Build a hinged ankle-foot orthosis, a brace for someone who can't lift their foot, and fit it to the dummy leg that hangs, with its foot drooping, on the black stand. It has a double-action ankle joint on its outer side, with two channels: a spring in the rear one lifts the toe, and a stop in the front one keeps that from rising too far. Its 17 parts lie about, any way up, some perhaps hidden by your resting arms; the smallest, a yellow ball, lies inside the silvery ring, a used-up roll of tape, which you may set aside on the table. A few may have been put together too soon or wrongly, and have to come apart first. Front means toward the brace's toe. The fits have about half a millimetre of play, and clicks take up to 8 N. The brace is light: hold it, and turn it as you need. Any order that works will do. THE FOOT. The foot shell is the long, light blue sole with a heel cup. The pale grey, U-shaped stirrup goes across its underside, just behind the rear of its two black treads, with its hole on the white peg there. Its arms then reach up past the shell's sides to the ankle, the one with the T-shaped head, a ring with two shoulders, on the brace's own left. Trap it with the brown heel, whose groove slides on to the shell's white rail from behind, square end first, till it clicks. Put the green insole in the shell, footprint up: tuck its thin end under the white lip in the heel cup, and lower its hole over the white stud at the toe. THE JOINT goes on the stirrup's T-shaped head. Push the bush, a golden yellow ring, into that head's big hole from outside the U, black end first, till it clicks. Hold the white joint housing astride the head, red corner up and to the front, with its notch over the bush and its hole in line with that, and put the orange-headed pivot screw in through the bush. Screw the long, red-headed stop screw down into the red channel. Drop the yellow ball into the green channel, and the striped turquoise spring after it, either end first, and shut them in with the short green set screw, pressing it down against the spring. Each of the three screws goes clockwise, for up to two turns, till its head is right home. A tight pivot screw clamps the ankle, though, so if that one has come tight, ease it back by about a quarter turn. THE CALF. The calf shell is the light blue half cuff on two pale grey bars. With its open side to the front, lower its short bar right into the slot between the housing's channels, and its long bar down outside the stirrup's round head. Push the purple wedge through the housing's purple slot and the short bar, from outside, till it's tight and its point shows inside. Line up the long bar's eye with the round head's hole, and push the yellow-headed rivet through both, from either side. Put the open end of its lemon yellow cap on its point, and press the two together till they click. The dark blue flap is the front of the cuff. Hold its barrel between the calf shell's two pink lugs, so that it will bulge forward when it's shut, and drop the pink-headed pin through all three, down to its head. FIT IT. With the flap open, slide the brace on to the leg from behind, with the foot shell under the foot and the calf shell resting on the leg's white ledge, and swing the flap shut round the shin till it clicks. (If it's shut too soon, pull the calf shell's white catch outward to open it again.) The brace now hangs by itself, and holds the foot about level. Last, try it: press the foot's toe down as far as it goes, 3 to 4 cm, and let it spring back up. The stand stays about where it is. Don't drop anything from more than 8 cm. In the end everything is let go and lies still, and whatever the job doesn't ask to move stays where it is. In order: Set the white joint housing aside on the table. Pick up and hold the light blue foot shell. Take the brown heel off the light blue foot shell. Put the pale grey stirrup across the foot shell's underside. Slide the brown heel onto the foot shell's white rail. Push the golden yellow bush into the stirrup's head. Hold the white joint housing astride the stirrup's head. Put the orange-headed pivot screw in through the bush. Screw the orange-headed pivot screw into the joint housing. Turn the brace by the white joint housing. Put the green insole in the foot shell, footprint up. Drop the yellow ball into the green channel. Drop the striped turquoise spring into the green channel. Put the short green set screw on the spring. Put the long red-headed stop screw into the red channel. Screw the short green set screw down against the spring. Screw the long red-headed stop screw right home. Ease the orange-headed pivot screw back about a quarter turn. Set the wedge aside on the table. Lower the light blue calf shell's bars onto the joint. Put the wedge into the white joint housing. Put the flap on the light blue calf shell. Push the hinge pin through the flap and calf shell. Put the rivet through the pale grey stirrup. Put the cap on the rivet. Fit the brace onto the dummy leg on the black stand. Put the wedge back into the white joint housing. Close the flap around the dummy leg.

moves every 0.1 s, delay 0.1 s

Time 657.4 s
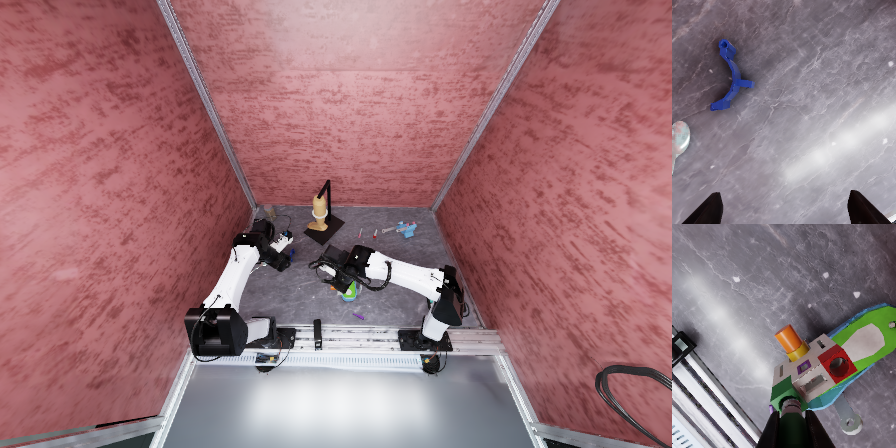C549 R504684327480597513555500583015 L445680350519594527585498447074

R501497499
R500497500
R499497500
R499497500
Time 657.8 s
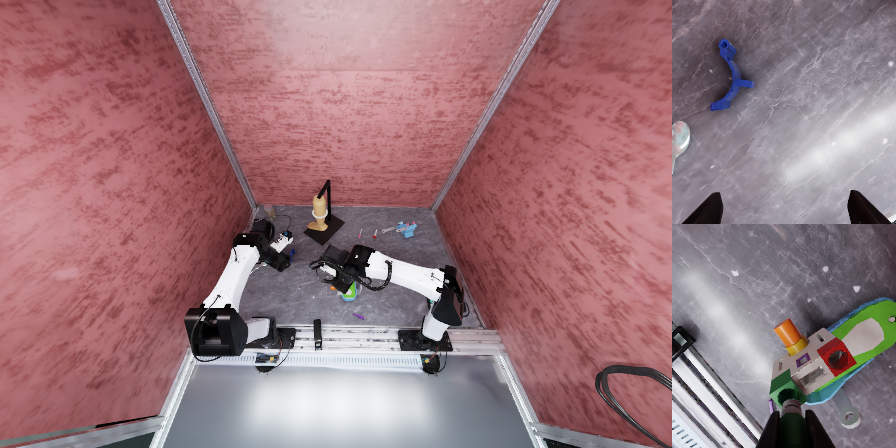C549 R505684327481597512555500583015 L445680350519594527585498447074

R499496500
R498497501
R498497501
hold
hold
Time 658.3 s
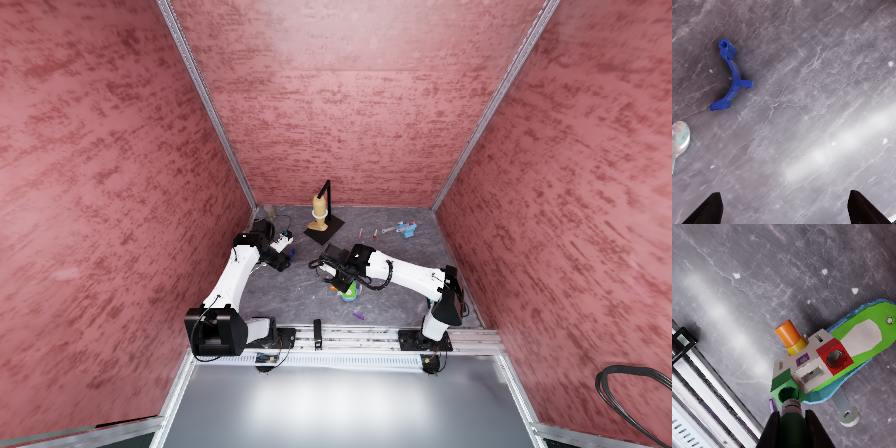C549 R505683327481597513555500583015 L445680350519594527585498447074

hold
hold
hold
R500502500
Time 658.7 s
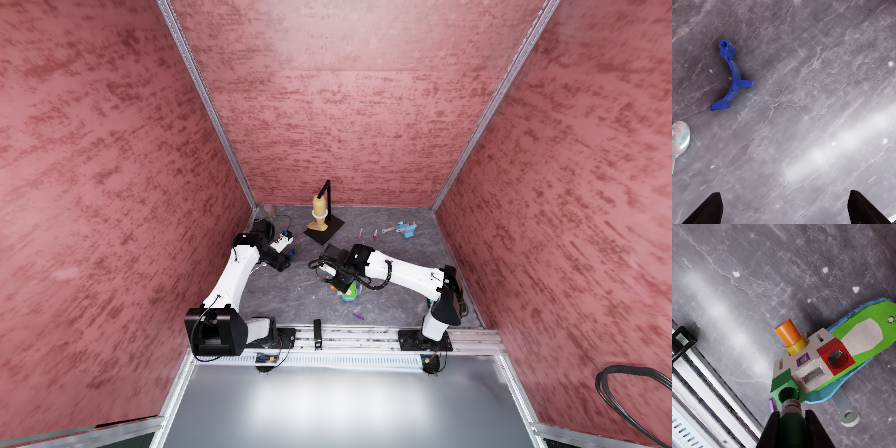C549 R505683327481598512555500583015 L445680350519594527585498447074

R500505500
R500508500
R500510500
R501513500
R501514499
R501512499
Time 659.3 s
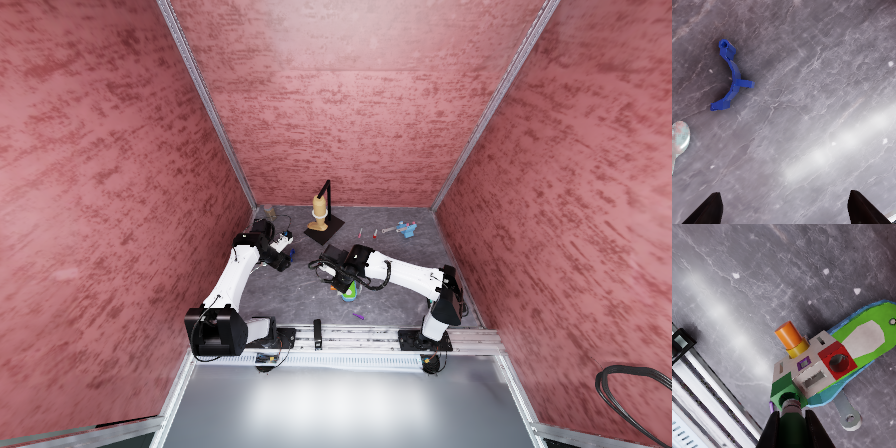C549 R504685327481597512555500583015 L445680350519594527585498447074

R501509500
R502508499
R502507499
R502507499
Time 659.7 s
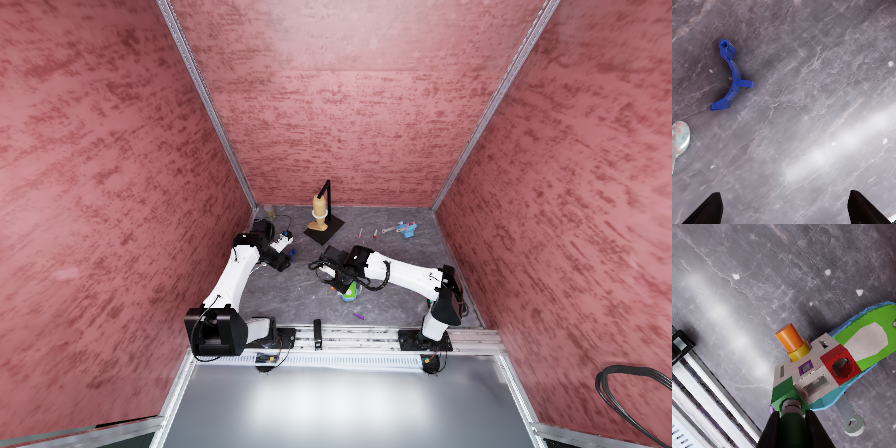C549 R504686327481597512555501583015 L445680350519594527585498447074

R503507499
R502505499
R502502499
hold
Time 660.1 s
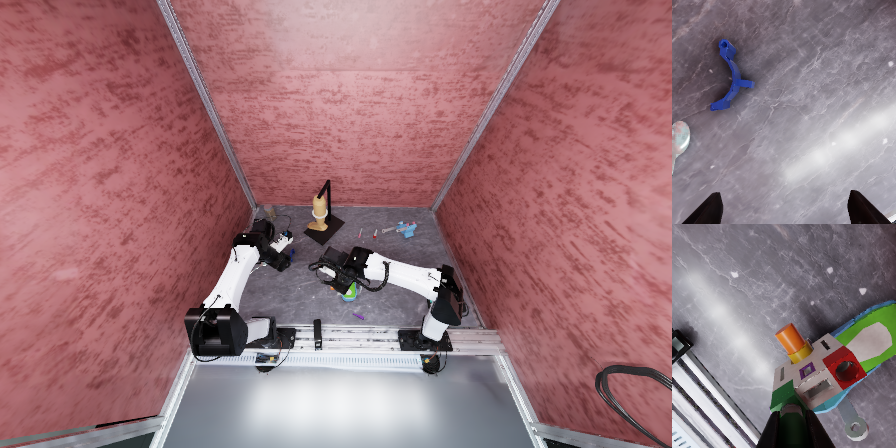C549 R504687327481597512555501583015 L445680350519594527585498447074

hold
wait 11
R501499500500500499514
R501499500500500499513
R501499501501500500511
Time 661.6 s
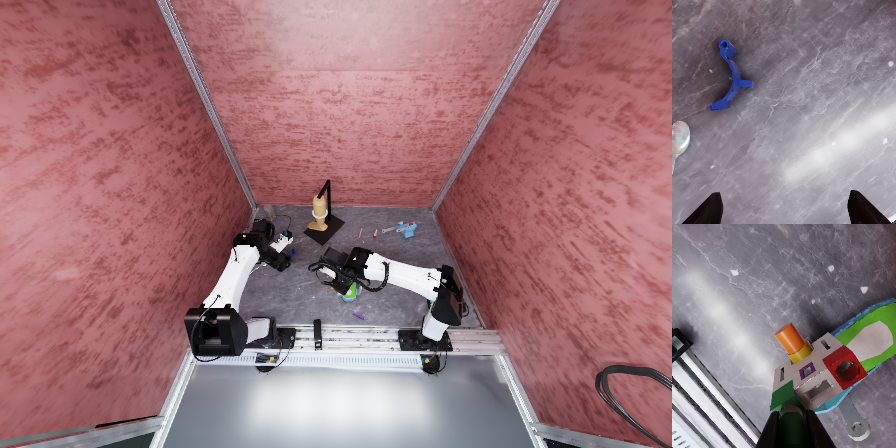C549 R505688326482598511555500584027 L445680350519594527585498447074

R497498502
R496498503
R496499503
R496500503
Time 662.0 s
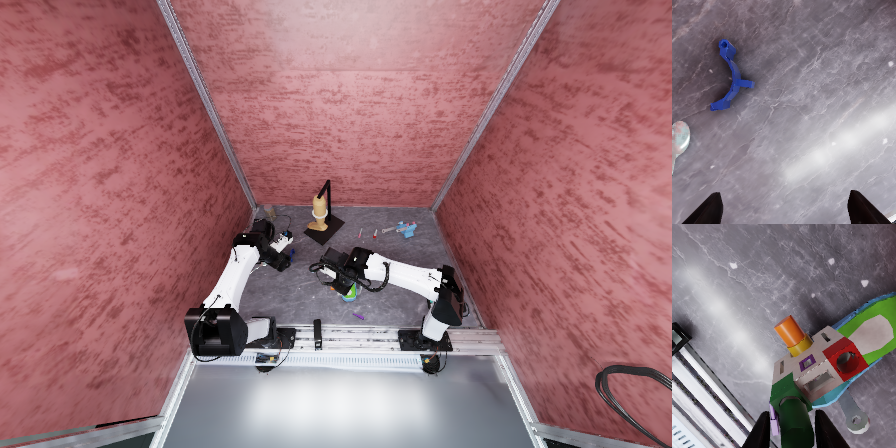C549 R505687326482598511555500584027 L445680350519594527585498447074

R497500503
R499493501
R501487499
R503480498
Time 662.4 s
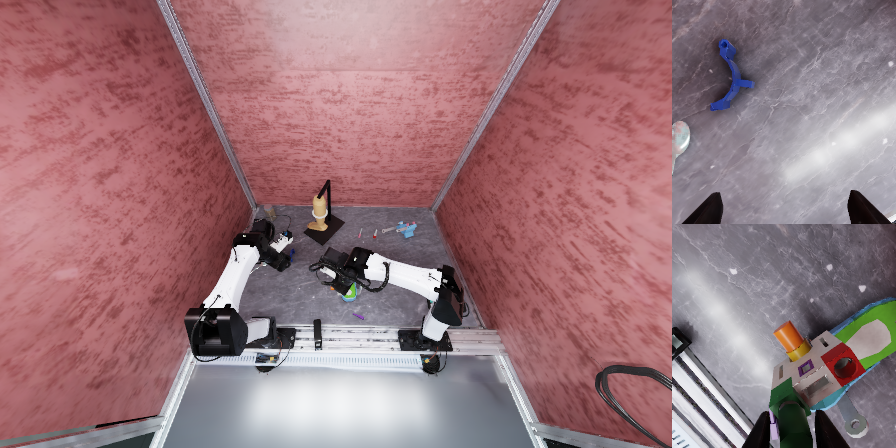C549 R505687326482598512555500584027 L445680350519594527585498447074

R503474497
R502477498
R502485498
R503493499
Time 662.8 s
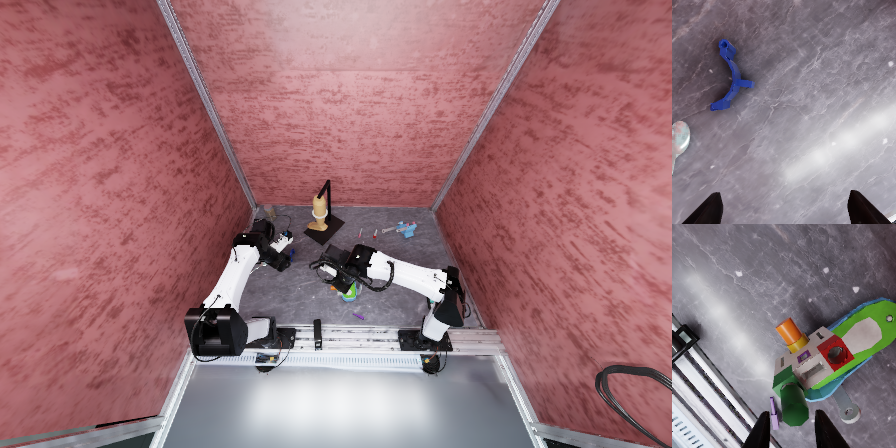C549 R505682326480597513555500584027 L445680350519594527585498447074

R502495499
R500495500
R500495500
R499496501
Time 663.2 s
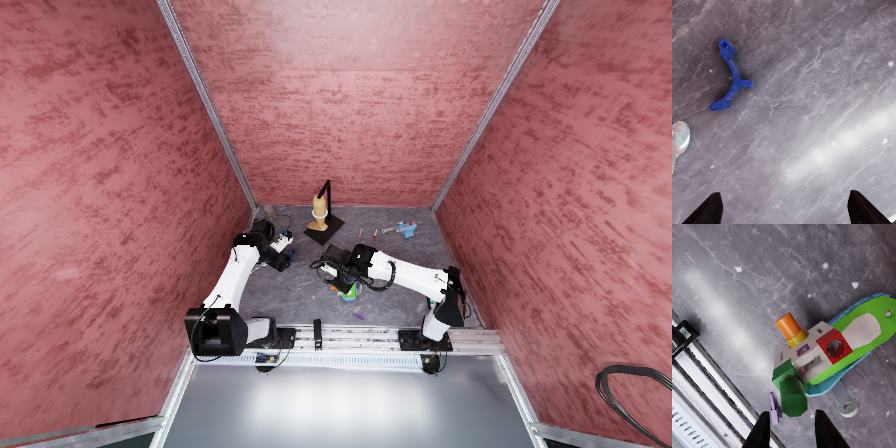C549 R506681325481597512555500584027 L445680350519594527585498447074

R499497500
R500499500
hold
hold
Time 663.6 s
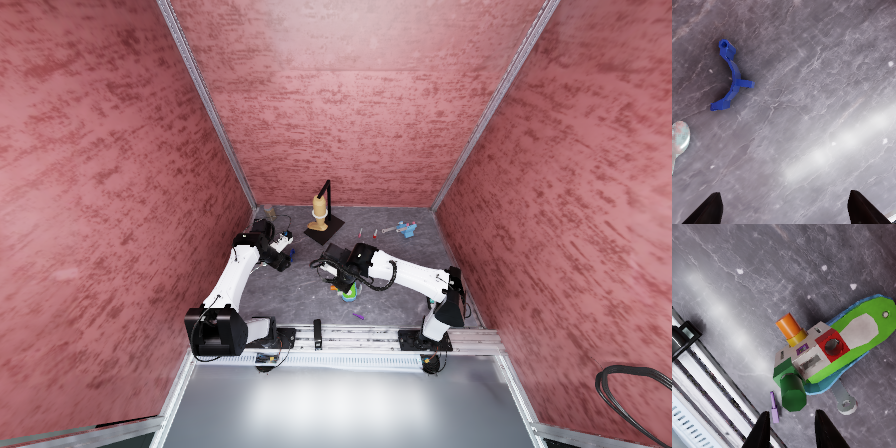C549 R506680326481597513555500584027 L445680350519594527585498447074

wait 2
R501498515503504502500
R502494530506507505500
R501493534507508506500
R501490542510509508500
R500488545512509509500
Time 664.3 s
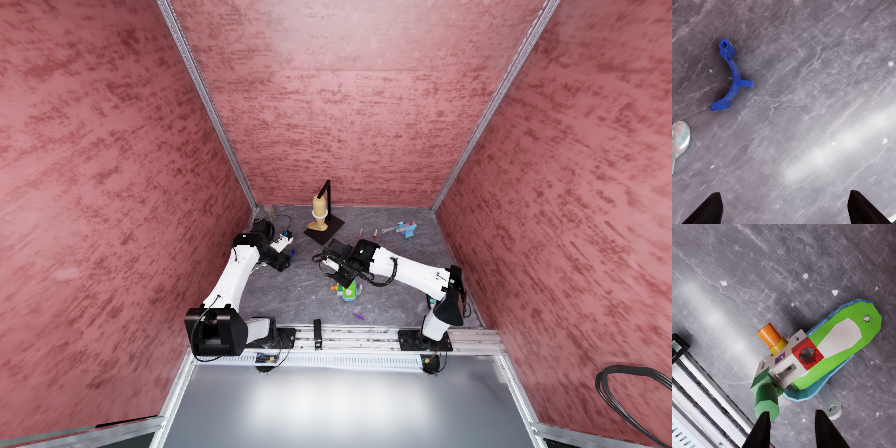C549 R507679333480596518561498580027 L445680350519594527585498447074

R499486547513510510500
R501485550514510511500
R501484551515510511500
R500485551515510511500
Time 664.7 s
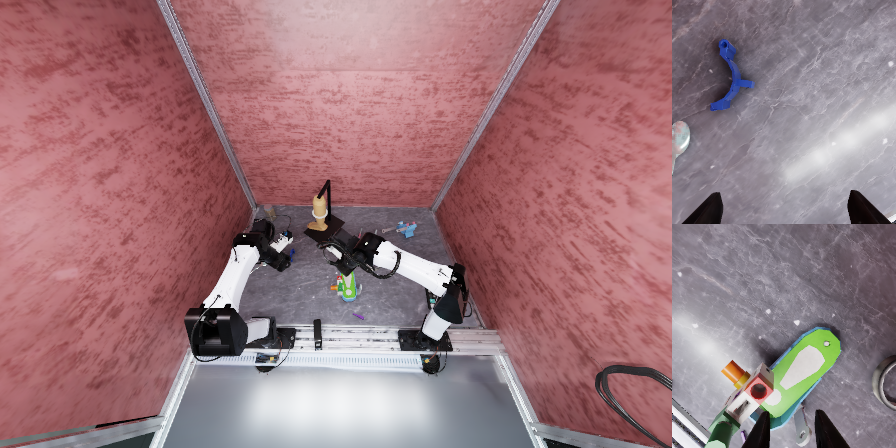C549 R508676347474591531569495572027 L445680350519594527585498447074

R501486551515510510500
R501488551515510510500
R502489551514510510500
R505493552515511510500
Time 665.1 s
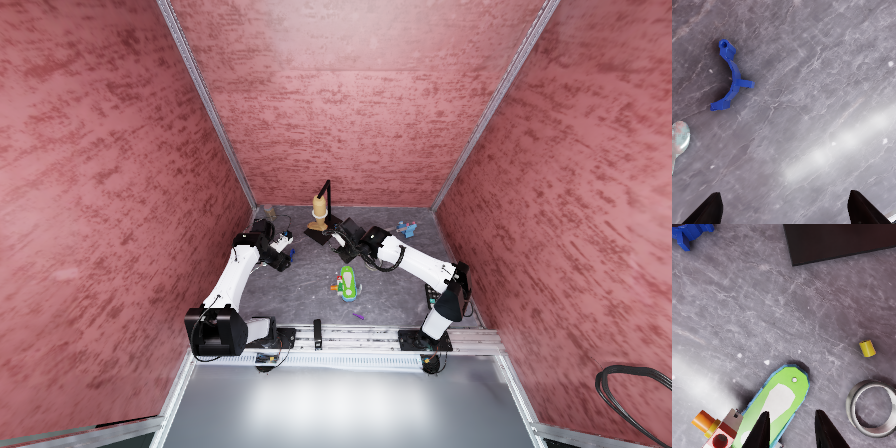C549 R509671361471584545577493563027 L445680350519594527585498447074

R508496553516512510500
R508500546515511509500
R512503544516511509500
R516504543518512510500
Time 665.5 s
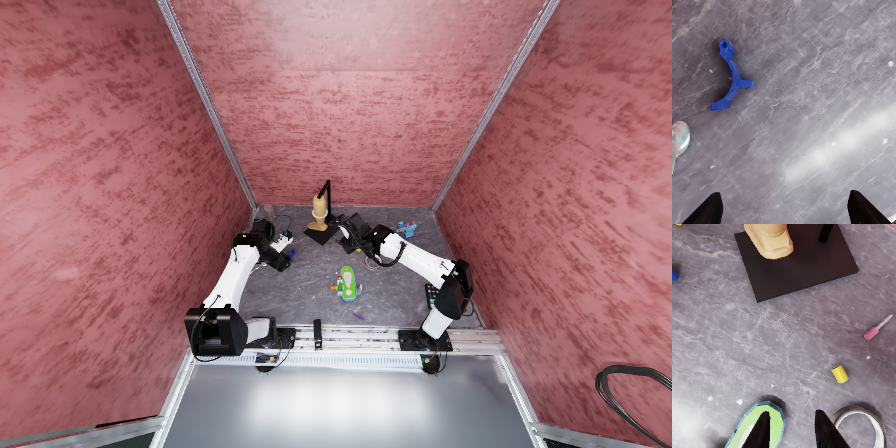C549 R513673374472577557584491553027 L445680350519594527585498447074

R517503538517512510500
R521501535518512511500
R523499533520512512500
R527503532520513512500
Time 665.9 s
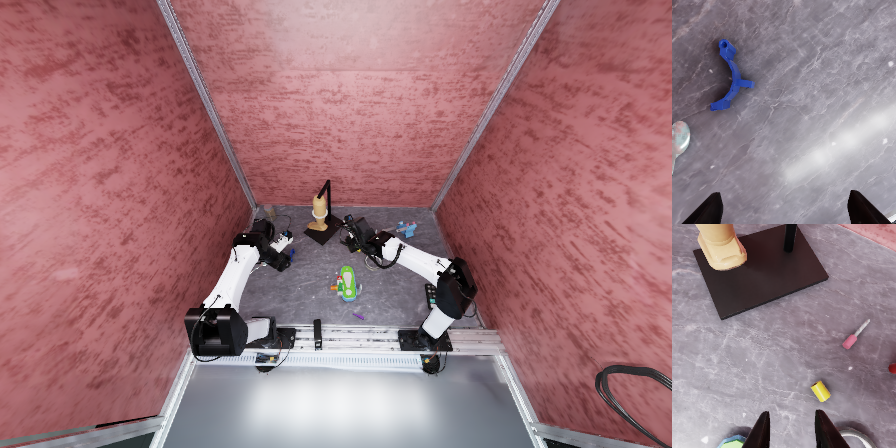C549 R521680381476570567590489543027 L445680350519594527585498447074

R530506532521513511500
R529506531521513511500
R530505529521513511500
R520494524519509510500
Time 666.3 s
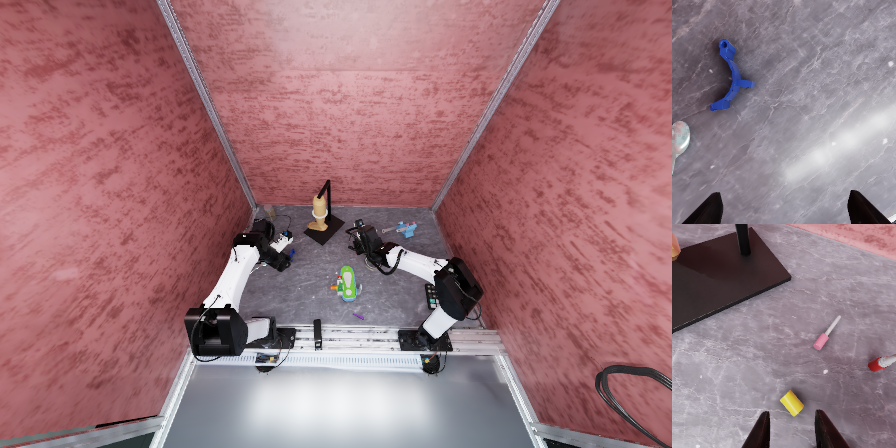C549 R532690387482561577594489531027 L445680350519594527585498447074

R521495525519509510500
R524501525519510510500
R532513524518512509500
R525512520514510507500
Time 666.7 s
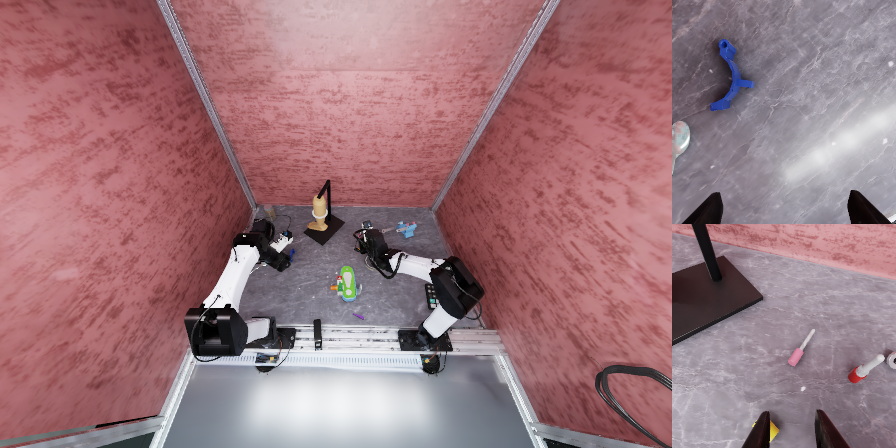C549 R540693392486549586597492521027 L445680350519594527585498447074

R525510519515509507500
R524505520517509508500
R528509519517510508500
R528510516515510506500
